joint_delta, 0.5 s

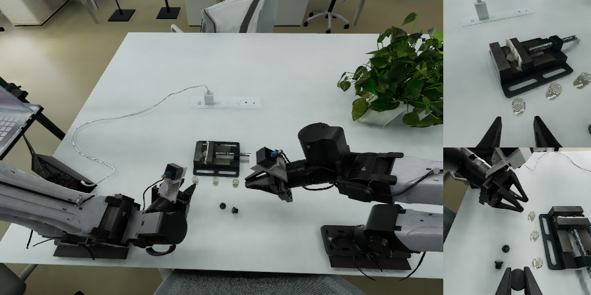R joints 54 63 22 5 -29 -19, 110 -54 121, 2 86 -51, 100 -2 -1, 15. L joints -93 79 15 6 -56 -51, 127 118 52, 81 -35 -47, -41 -91 -1, 37. Camera -83 5 563, 56 3 -83, 3 -100 -1

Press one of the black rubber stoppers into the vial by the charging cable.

R501500505494503501494 L500500500500500500499
